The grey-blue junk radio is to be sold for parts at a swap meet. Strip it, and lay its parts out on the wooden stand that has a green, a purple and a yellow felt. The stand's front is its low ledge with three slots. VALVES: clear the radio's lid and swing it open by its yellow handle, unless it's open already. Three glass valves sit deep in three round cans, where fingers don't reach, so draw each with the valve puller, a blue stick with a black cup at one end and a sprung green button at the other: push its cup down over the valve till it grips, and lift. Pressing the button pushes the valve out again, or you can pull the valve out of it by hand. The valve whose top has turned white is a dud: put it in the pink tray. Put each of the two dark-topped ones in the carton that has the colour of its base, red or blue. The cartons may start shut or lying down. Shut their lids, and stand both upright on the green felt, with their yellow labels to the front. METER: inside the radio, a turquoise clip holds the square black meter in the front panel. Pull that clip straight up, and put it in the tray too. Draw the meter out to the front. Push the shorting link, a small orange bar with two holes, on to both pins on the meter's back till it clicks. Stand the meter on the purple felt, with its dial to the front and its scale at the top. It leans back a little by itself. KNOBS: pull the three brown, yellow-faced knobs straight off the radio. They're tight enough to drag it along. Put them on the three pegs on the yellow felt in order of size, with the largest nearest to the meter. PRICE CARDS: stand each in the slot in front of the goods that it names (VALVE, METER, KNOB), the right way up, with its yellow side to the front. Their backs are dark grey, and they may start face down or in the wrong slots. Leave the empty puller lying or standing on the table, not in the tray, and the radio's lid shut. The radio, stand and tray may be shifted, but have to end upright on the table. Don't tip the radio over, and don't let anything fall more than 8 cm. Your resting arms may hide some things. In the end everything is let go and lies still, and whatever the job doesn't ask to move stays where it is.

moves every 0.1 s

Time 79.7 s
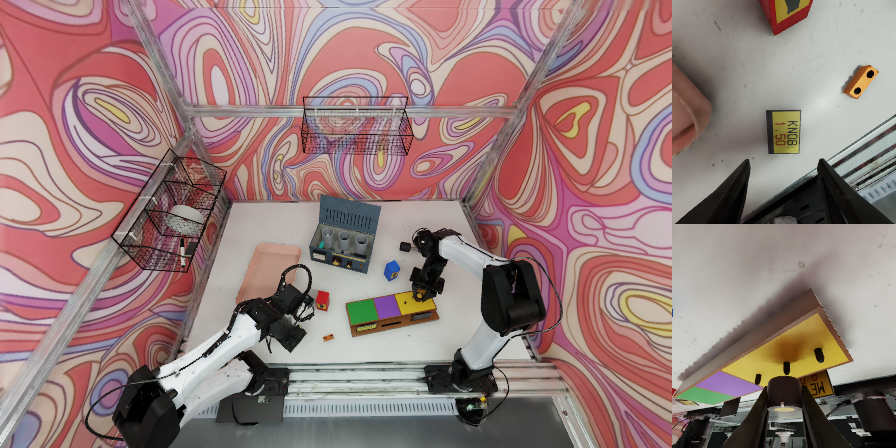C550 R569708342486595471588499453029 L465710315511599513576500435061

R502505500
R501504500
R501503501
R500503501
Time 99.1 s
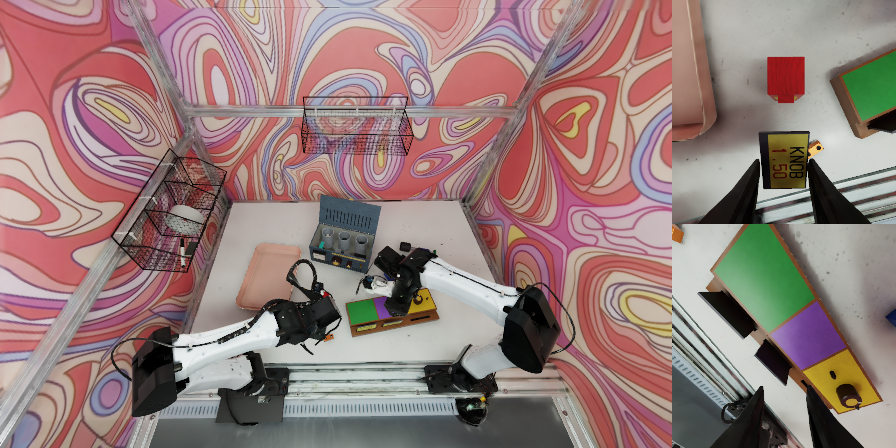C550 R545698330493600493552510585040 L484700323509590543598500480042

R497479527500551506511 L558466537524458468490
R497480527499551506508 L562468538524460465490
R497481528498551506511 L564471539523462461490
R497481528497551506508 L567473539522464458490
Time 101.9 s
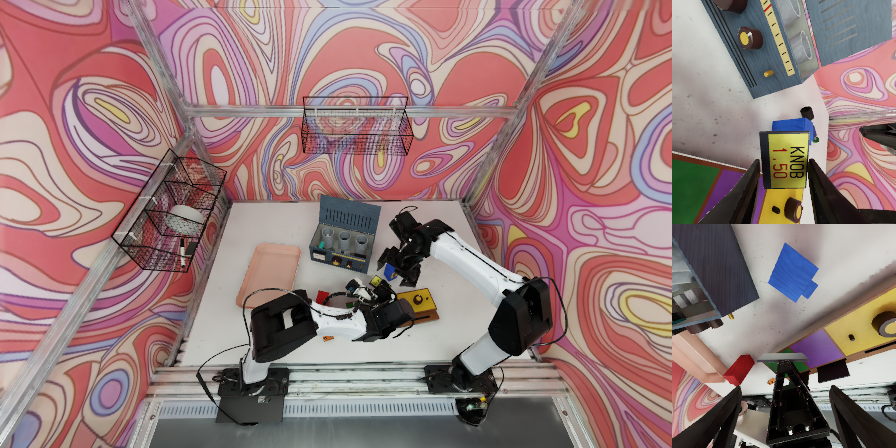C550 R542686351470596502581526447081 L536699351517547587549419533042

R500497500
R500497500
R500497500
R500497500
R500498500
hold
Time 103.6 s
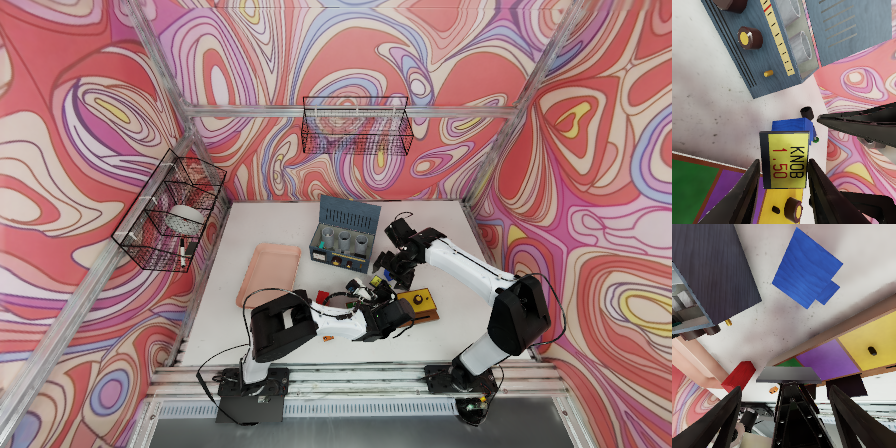C550 R539693353468595504580529447081 L536699351517547587549419533042

R496520498497501498500
R497516498497501498500
R498515497497501498500
R499515497497501498500
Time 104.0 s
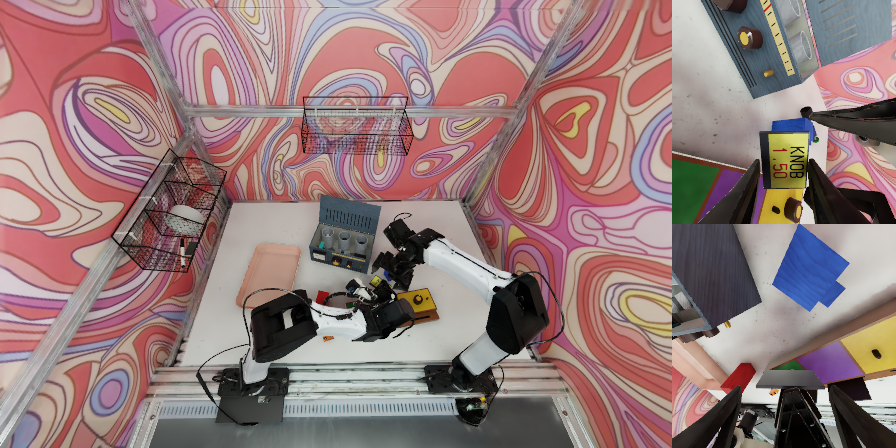C550 R538694353468595505580529447081 L536699351517547587549419533042

R499516497497501497500
R499514497497500498500
R499509498
R500503499
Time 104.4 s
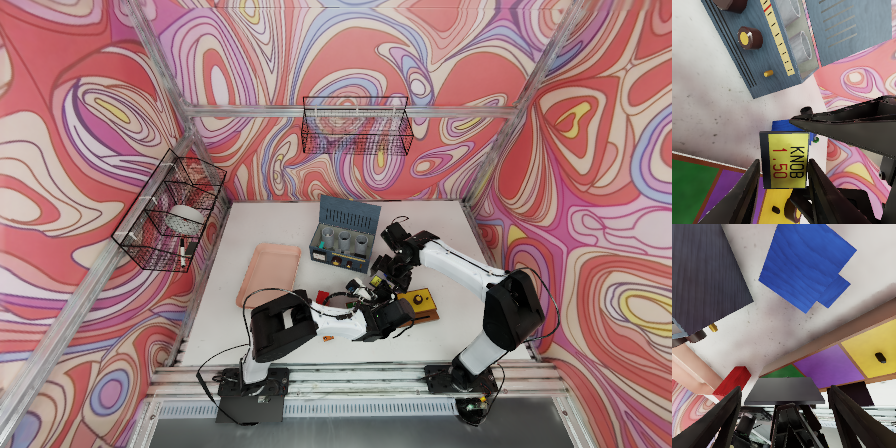C550 R538698352470595502580526446081 L536699351517547587549419533042

hold
R500500500500500500467
R500500499500500500467
R500500499500500500483
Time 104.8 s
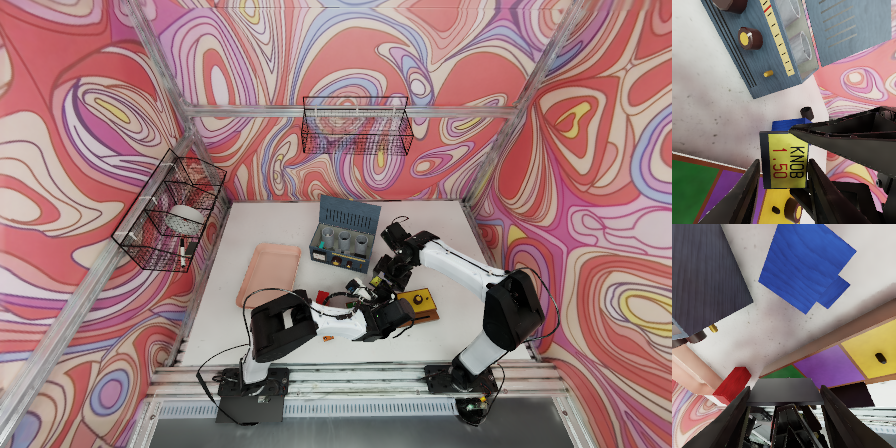C550 R538698352470595502580526446063 L536699351517546587549419533042

R500499500500500500486
R500499500500500500486
R500499500500500500486
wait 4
L500500499500501500523
L500500499500501500523
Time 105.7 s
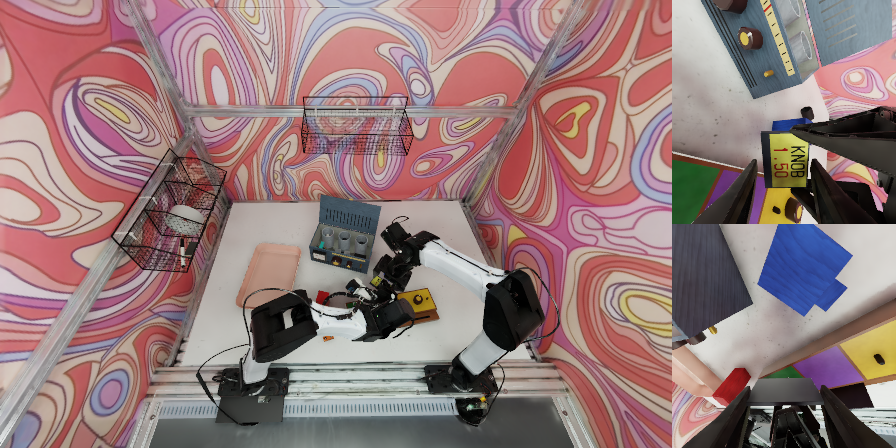C550 R539698353472596503580526446063 L536699351517547587550420534055

L500500499500500500516
R497499497 L503495501501500497500
R497499497 L502495501501500497500
R497499498 L502495501501500497500
R497499498 L498492490500499498500
R497499498 L493488479500498500500
R497499498 L489482469500500501500
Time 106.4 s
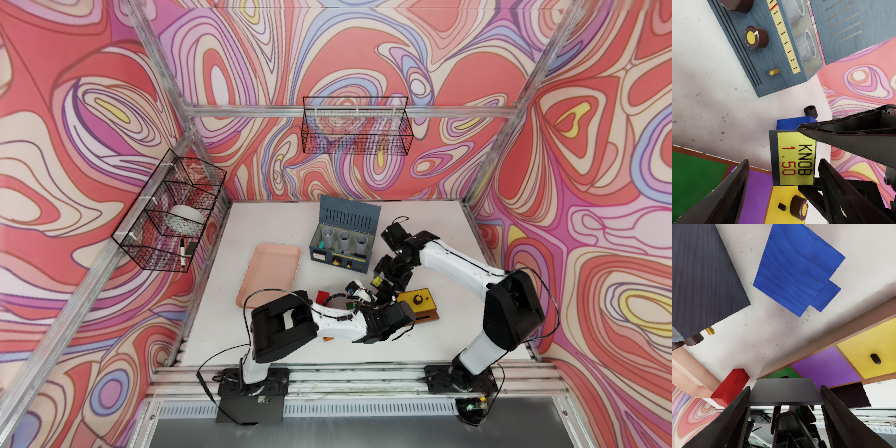C550 R539698352471596502580525446063 L536700348517548586551421534063

R497499500 L486476463501502503500
R512499497508491495490 L469482469503508516500
R526500493516483490490 L451495478505513529500
R545499482524474484490 L431511483507518543500
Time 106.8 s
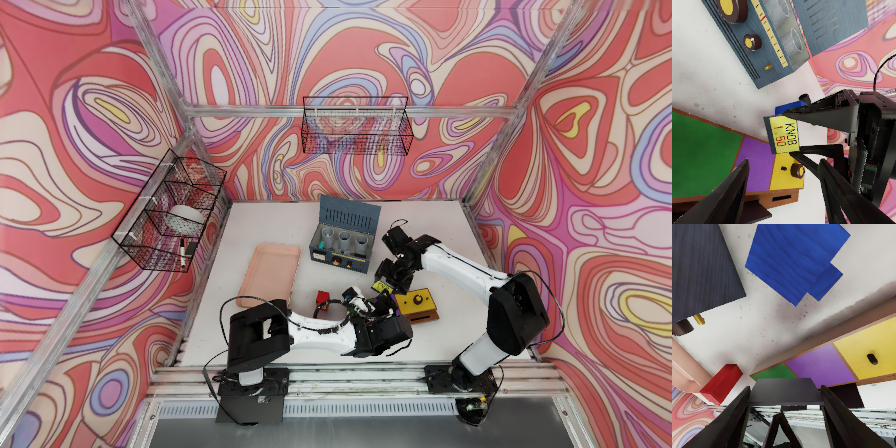C550 R539699349471596502583526451063 L533693338524547585556422528063

R556494476530467480490 L425517483507522550500
R560494475532465477490 L424516483507525551500
R560498477532465475490 L425515483506526550500
R555504481528469476490 L425519482505527550500
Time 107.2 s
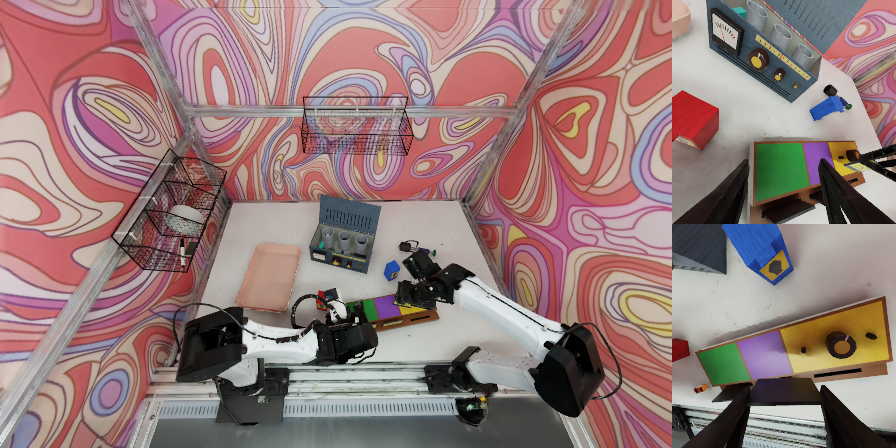C550 R557699335483596523598519491063 L509696333523551583589455503063

R550507485525473477490 L424522481504527550500
R537508491520480482490 L434522483503524544500
R528508495517486486490 L444520486503520537500
R517511503512492490490 L460520495502515528500
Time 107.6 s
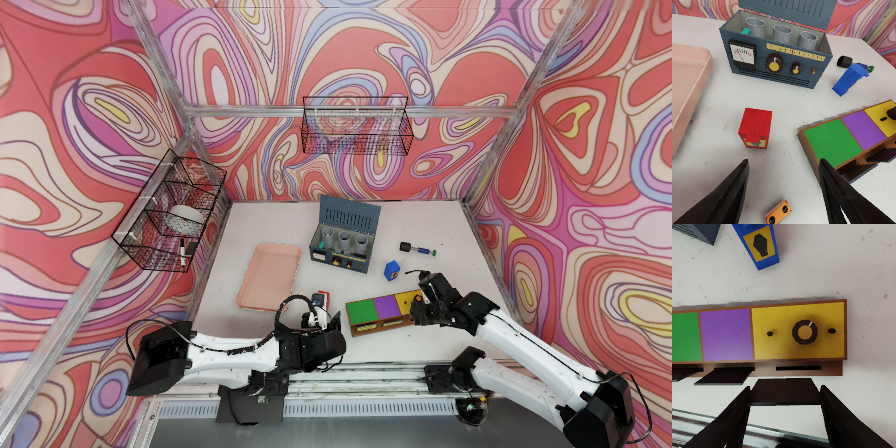C550 R567702328488593536599507514063 L492698328526553581597484480063

R511513509510497493490 L469522502501510522500
R508513510507499495490 L477523506499505517500
R507512509505500495490 L484521505498502512500
R506506509505501496490 L490516502498501507500
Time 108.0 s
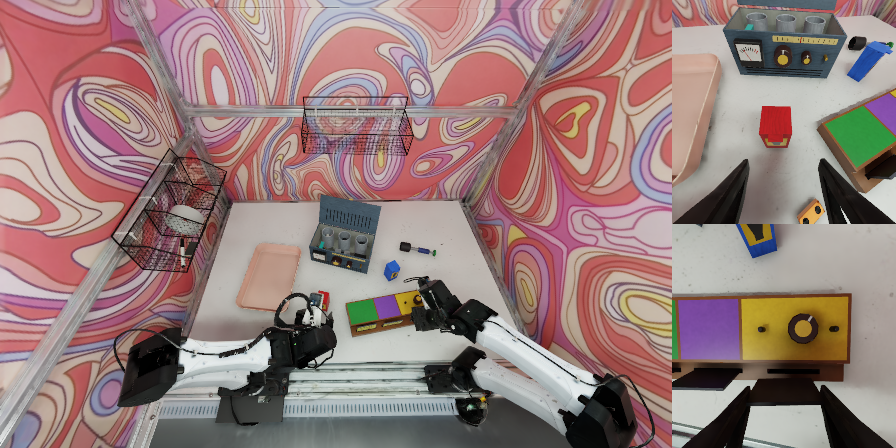C550 R569707328490592537598504517063 L487702330523555580597496475063

R506501510505501496490 L492513500498501506500
R506499510505502496490 L491512498498500505500
R506499509505502496490 L491511499499500505500
R507499508505502496490 L490511499499499505500
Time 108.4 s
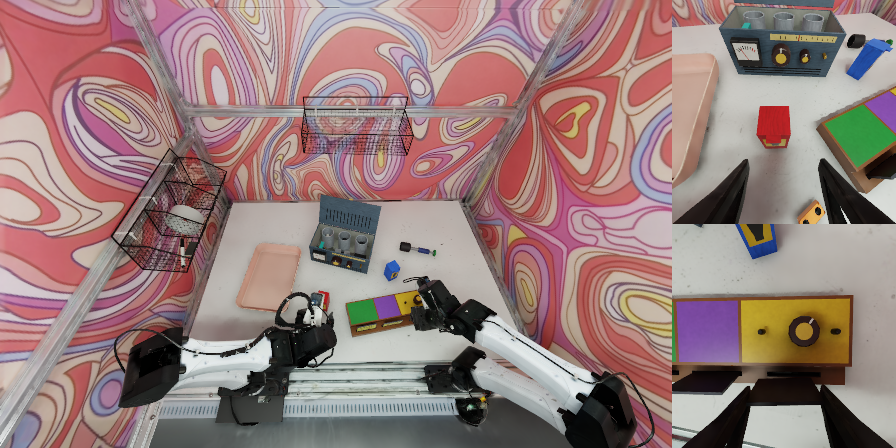C550 R568708328490592538598504517063 L488702331523556580596497474063

R507499507504502496490 L490511499499499505500
R506499506503501497490 L491509499499499505500
R504499505502501498490 L493506499499499503500
R503499503 L495504499
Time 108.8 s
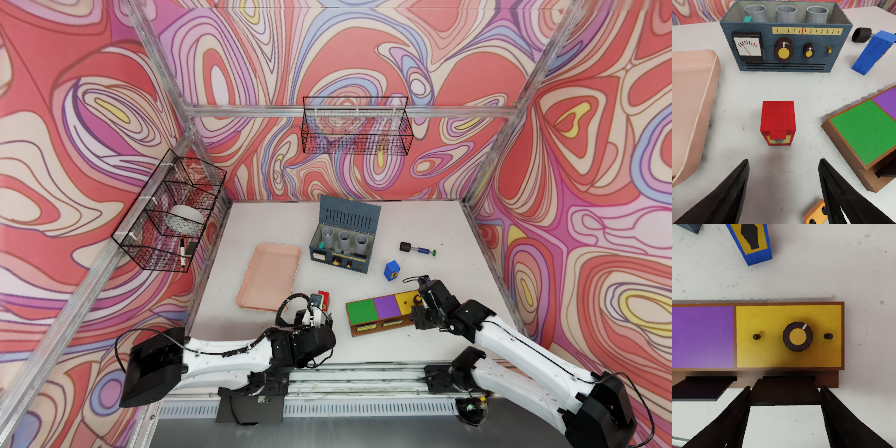C550 R569708330492591541599501517063 L486704330522557579597499474063

R502500501 L495503499
L496502500
L497501500
hold
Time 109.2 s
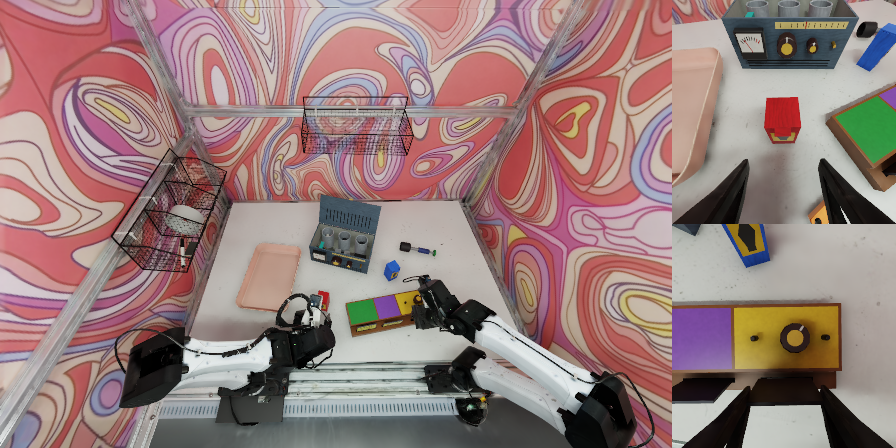C550 R570708330493591541599500517063 L485705330520558579597501475063

hold
hold
hold
hold
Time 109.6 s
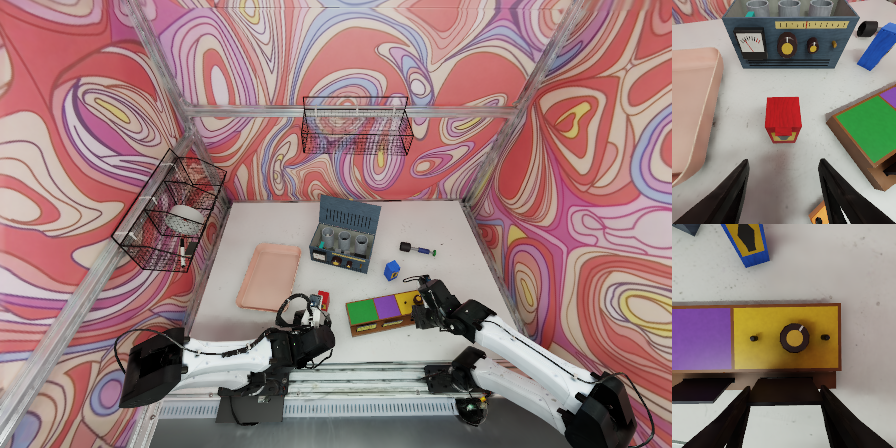C550 R570708330493591541599500516063 L485705330520558579597501475063

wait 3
R500502499
R501503498
R502504497
R502504497501500500490
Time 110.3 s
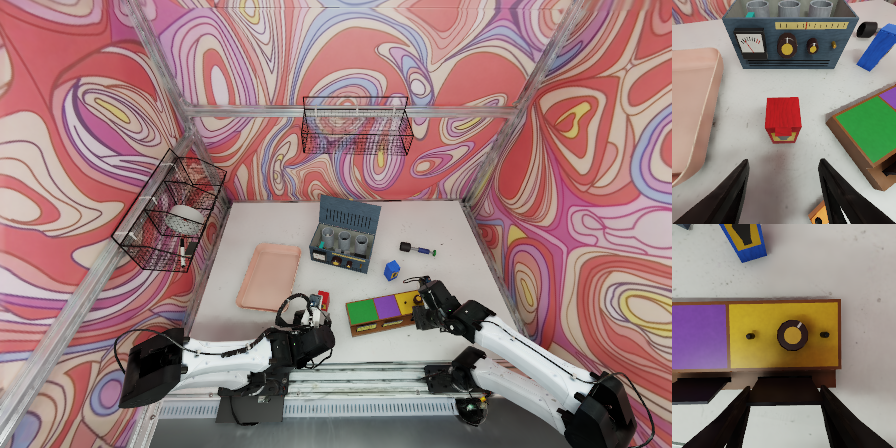C550 R571709329494591540599499516063 L485705330520558579597501475063

R500502499
R499499500
R499498502
R499498502
R499498502
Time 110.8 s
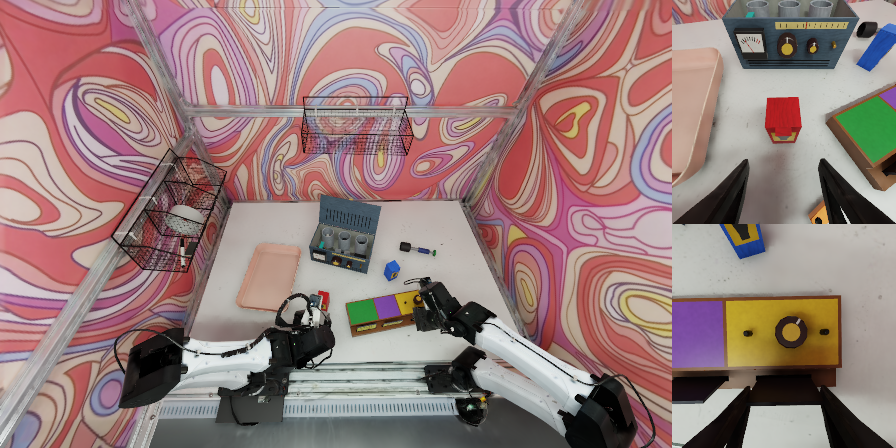C550 R571709329494591541599500516063 L485705330520558579597501475063

R499498501
hold
hold
hold
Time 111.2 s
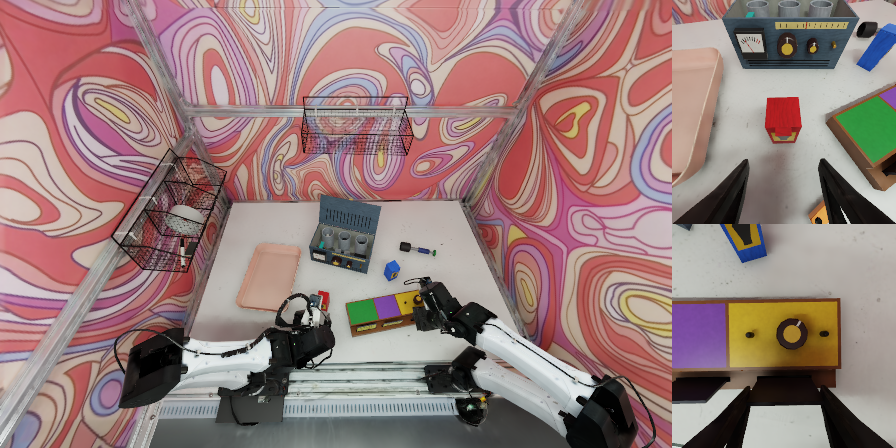C550 R571709329494591542599500516063 L485705330520558579597501475063

hold
R501502500499500499490
R501504499498500499490
R501505499497500498490
R501506498496500498490
R501505498496500498490
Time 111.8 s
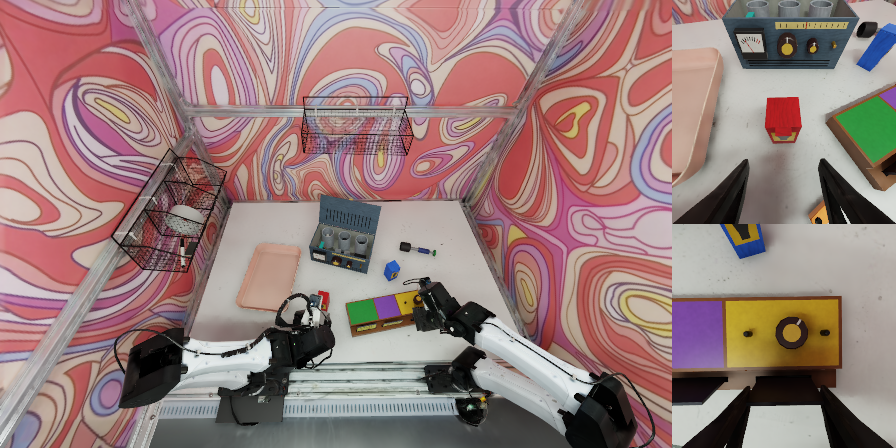C550 R571710329495591541599498516063 L485705330520558579597501475063

R501505498497500498490
R501504499499500500490
R501505499501500501490
R501504499
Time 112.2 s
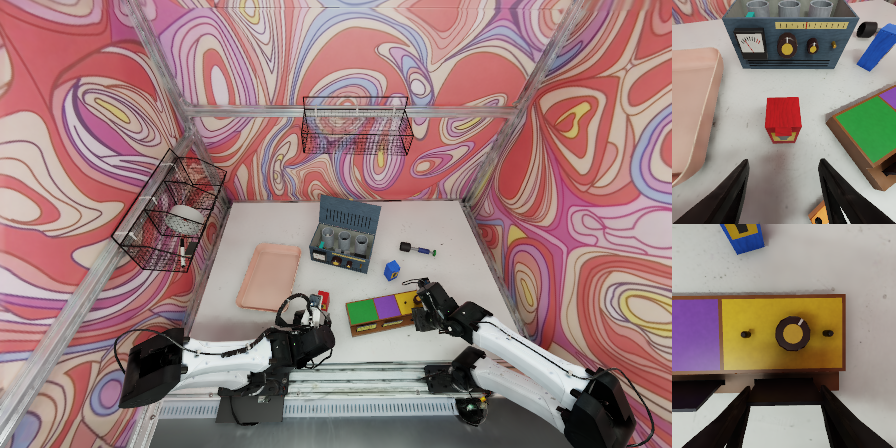C550 R571711329495591540599498516063 L485705330520558579597501475063

R501502499
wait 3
R500500500
hold
R500500499499500500517 L498500497495501504500
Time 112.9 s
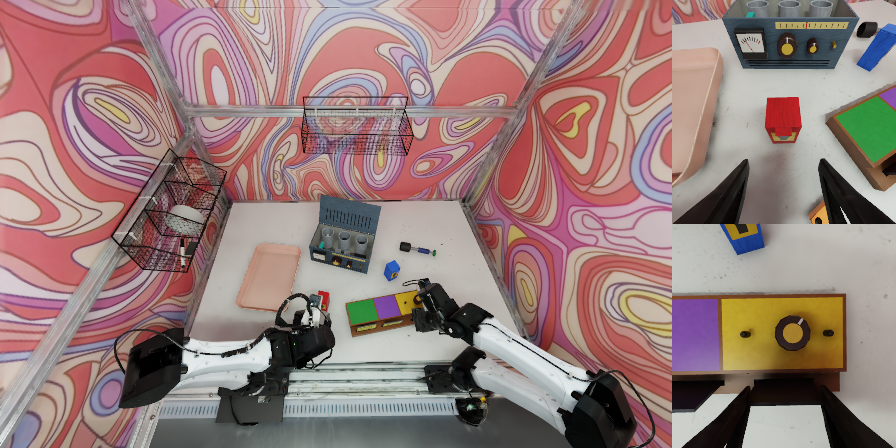C550 R571712329494591541599499516064 L485705330520558579597501475063

R501501498499500499516 L494501495490502507500
R502495493498500498513 L495494495485502508500
R505490489496500498500 L499485496482502506500
R504481488497500498500 L503481497483502504500
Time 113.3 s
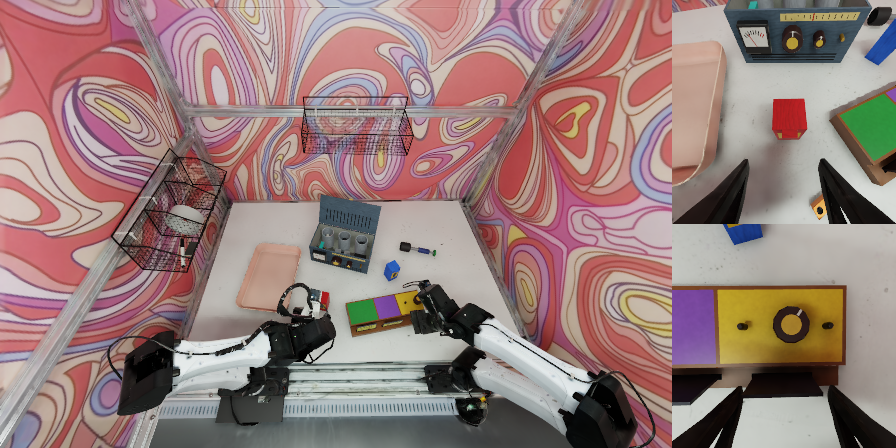C550 R572711327496592539599497517078 L484702331517566573597502476063

R502471492 L504482496484503503500
R498471497502501501500 L504489500486503503500
R499475499502501501500 L505493504488503503500
R500485498 L505501506491503504500
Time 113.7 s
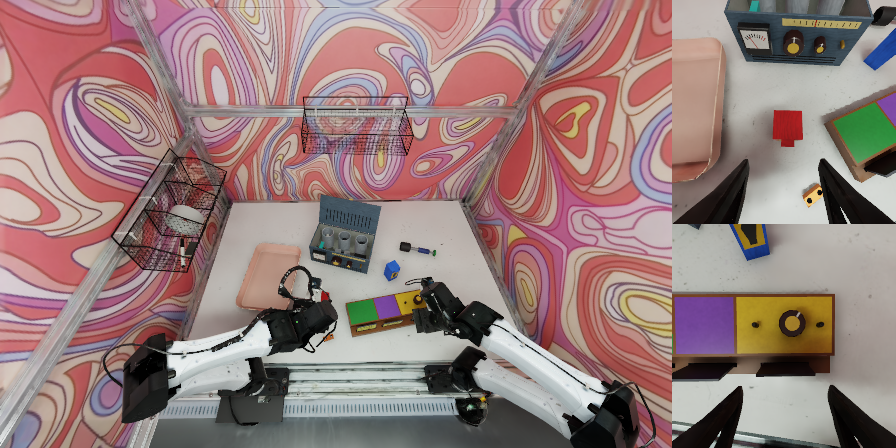C550 R571704326494591540599499517078 L484697333515574566598500478063

R501490499 L505506506494504503500
R500492500 L505505503496504502500
R500493501 L506501501498504500500
R499492502 L508499500499504499500
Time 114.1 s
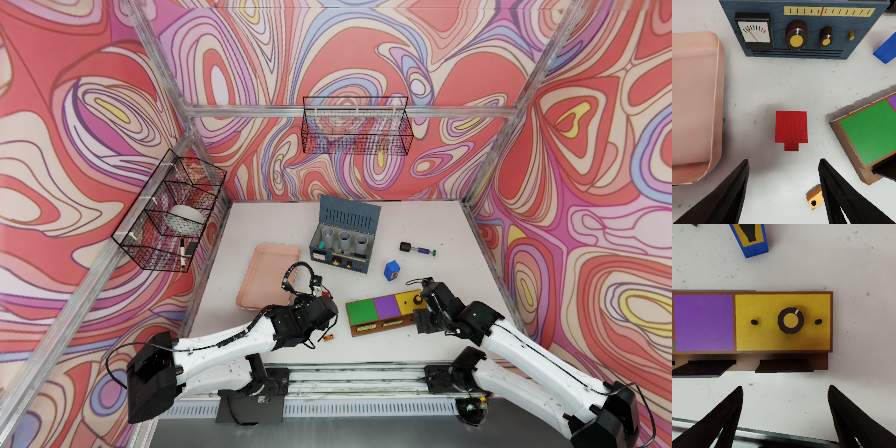C550 R571704326495592539599498517078 L484699334513576563597501478063

R499492502 L507499500499503499500
R499493502 L507499500499503500500
R500496501 L506499500499503500500
L506498500
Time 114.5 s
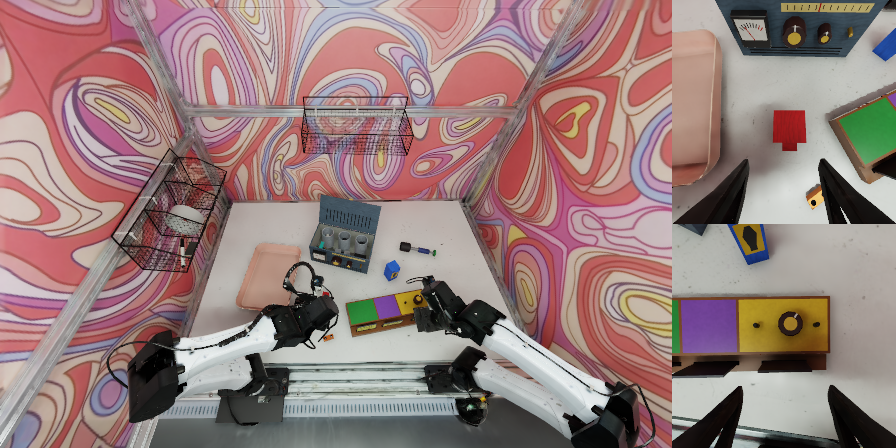C550 R571702326495591540599498516078 L484699334514577562597502476063

L505496501
L504496501
L503496501
L502498501
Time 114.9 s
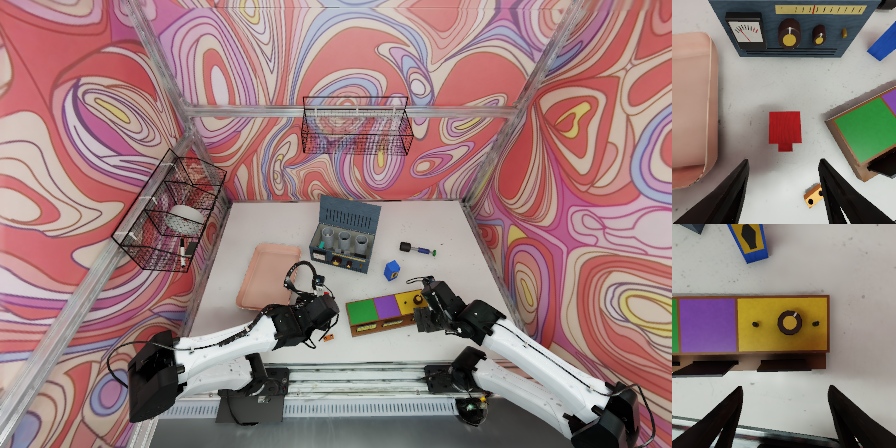C550 R571702326495591540599498516078 L485699334515577562597501475063

hold
hold
hold
hold
L505503508502501498500
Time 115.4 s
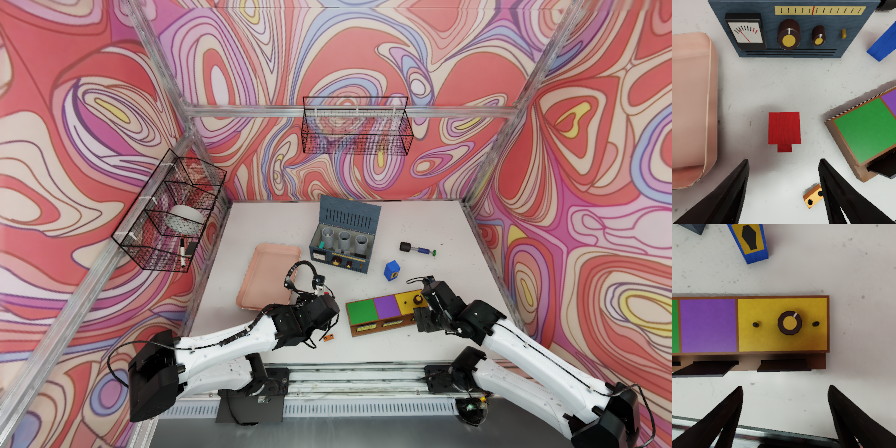C550 R571702326495591540599498516078 L486698334515577562597501475063

L510506516503501496500
L510515521503501497500
L507523521
L504527516500501500500
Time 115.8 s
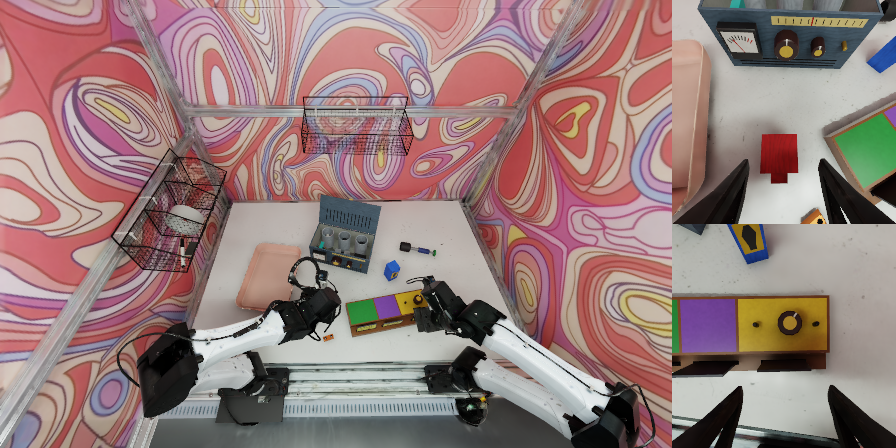C550 R571702326495591540599498516078 L489702341516575564597499476063

L502526513
L500522509499501500500
L497521506498501502500
L496516502
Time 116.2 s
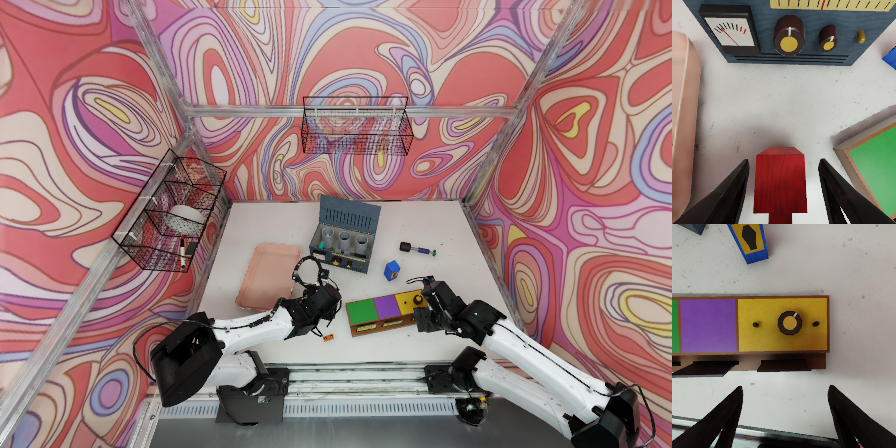C550 R571702326495591540599498516078 L489708344516576563597500476063

L496512499
L496508497
L495508497
L494508496
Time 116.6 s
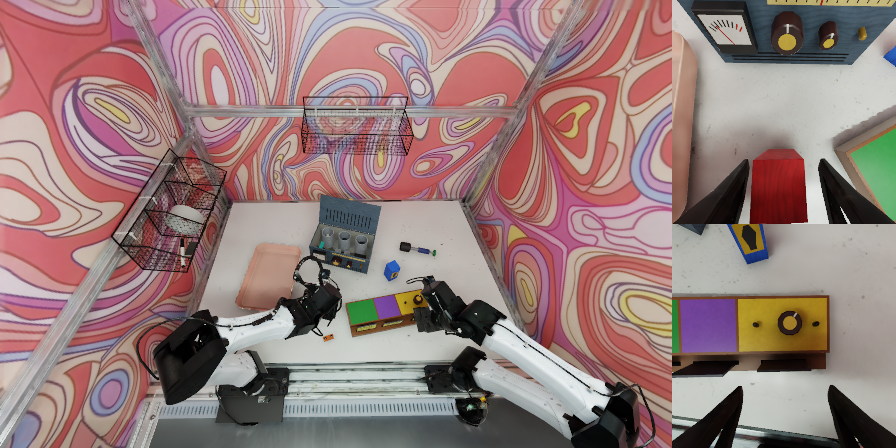C550 R571702326495591540599498516078 L489709344516576563597500475063

L495507497
L497505498
L499502499
hold
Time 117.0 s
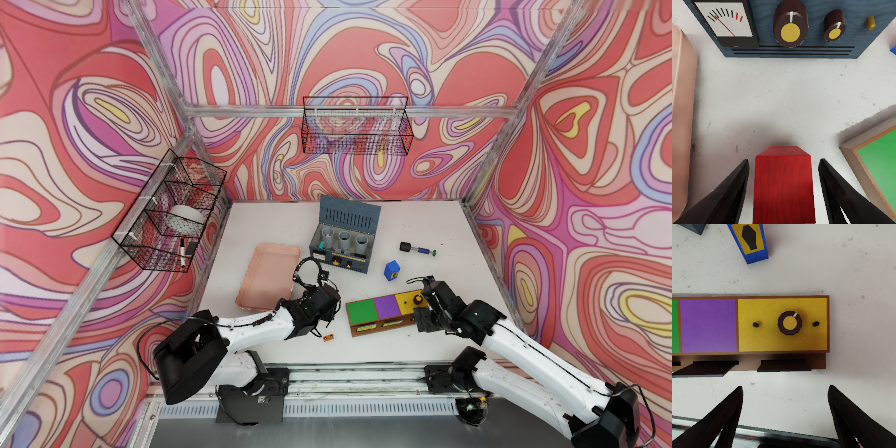C550 R571702326495591540599498516078 L488710344516577562597501475063

hold
hold
hold
L500500500500500500460
L499500500500500500460
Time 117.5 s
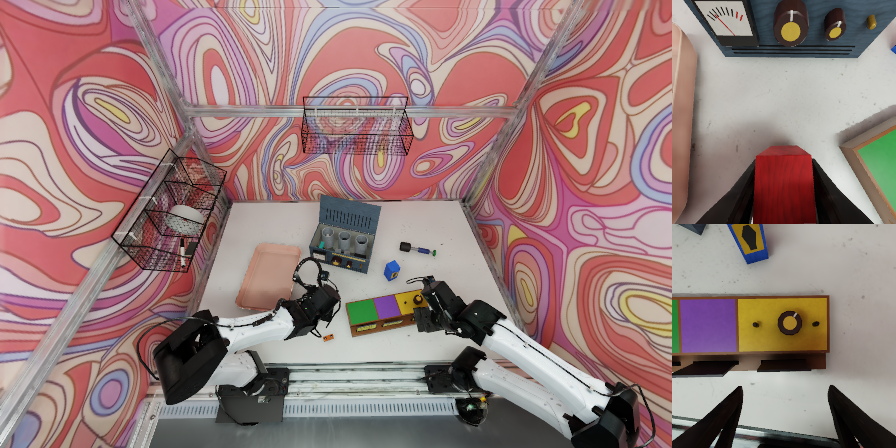C550 R571702326495591540599498516078 L488710344516577562597501475044

L500501500500500500477
L500500500500500500486
L500500500500500500486
L500500500500500500486
L497493498498498501490
L495487496496496502490
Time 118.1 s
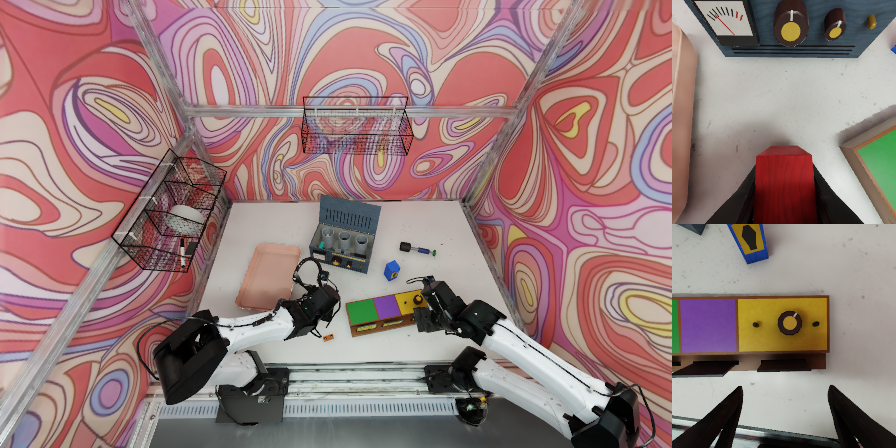C550 R571702326495591540599498516078 L488710344515577562597501475036

L500480503497489501490
L507473511498482499490
L517477521499475499490
L521486523499470500490
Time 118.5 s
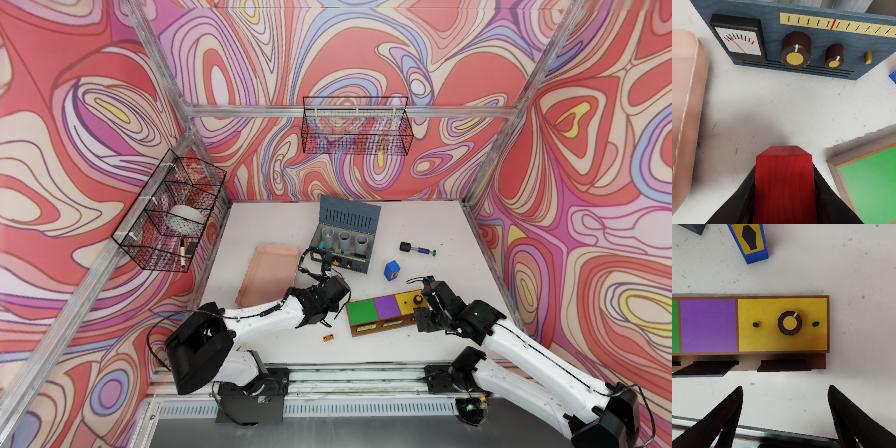C550 R571702326495591540599498516078 L493704349507579561599499490036

L523494524500468502490
L523494524501468503490
L521492522503471502490
L519491519504475502490
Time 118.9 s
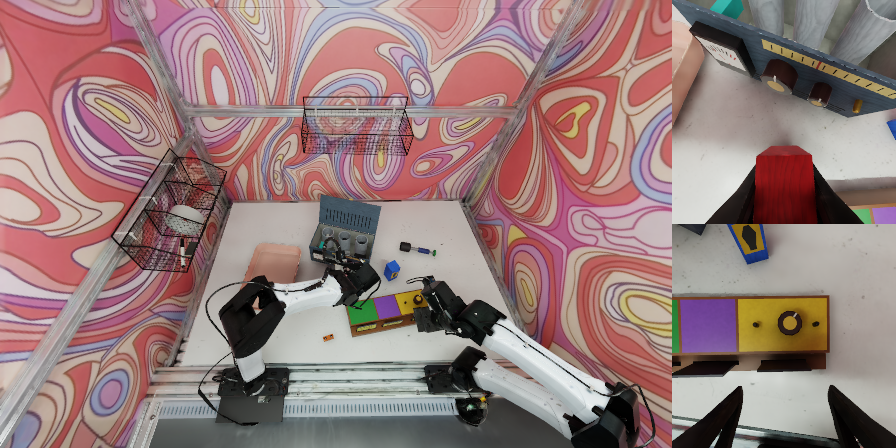C550 R571702326495591540599498516078 L504705357492580559599499514036

L514494514504480502490
L512498513504483502490
L505504508504488503490
L501509505503492505490
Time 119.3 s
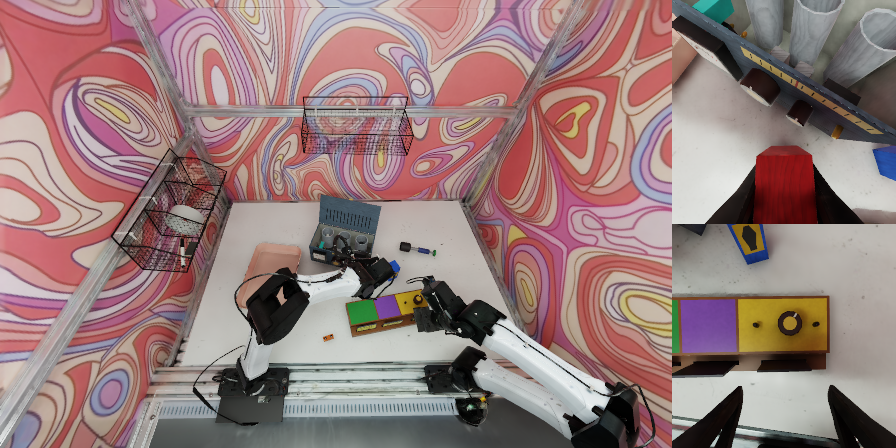C550 R571702326495591540599498516078 L511707363484579559595497531036

L497511500502495506490
L497510500503497505490
L498502500503498504490
L498500500503498503490
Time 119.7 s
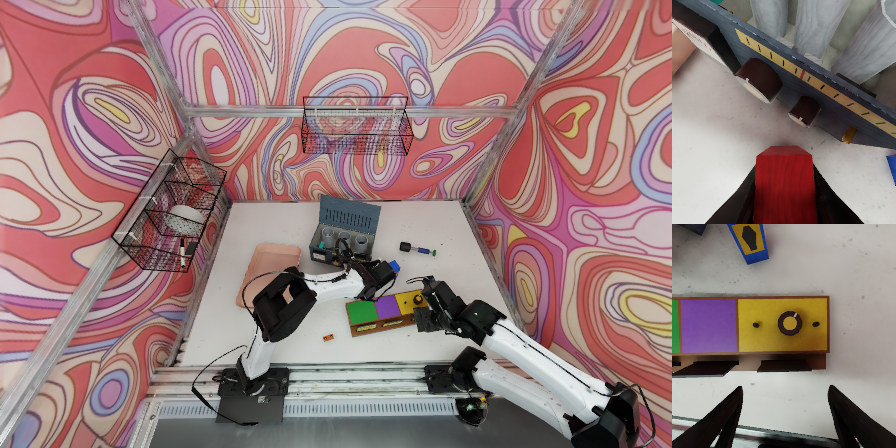C550 R571702326495591540599498516078 L511710363481579559595499533036

L497500499502498503490
L497500499502499503490
L497500498502499503490
L497500498502499503490
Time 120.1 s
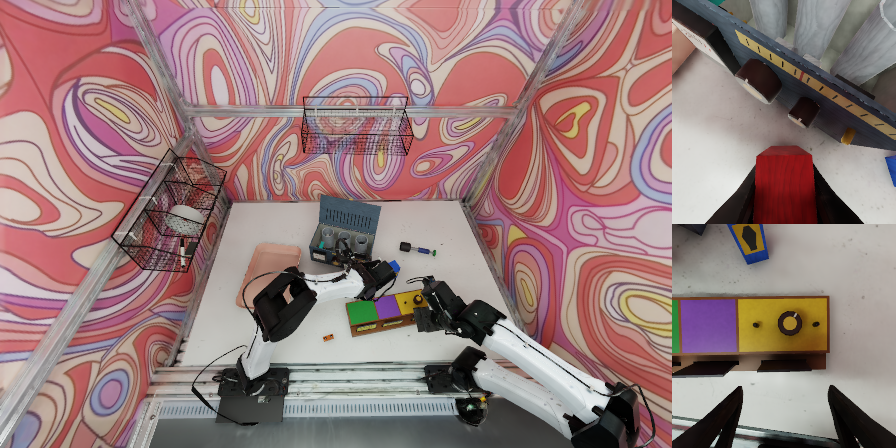C550 R571702326495591540599498516078 L511710363481578559594498533036

L496500498501499504490
L496500498501499503490
L496499498
L496499499
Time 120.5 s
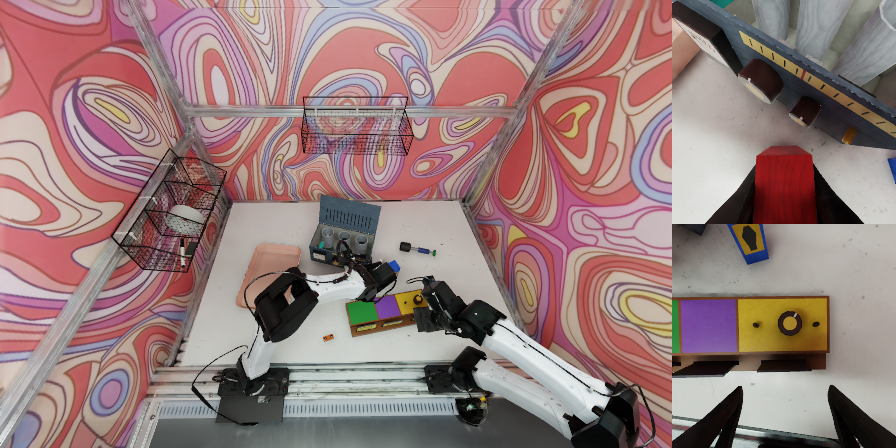C550 R571702326495591540599498516078 L511710363479577560594499534036

L497499499
hold
hold
hold
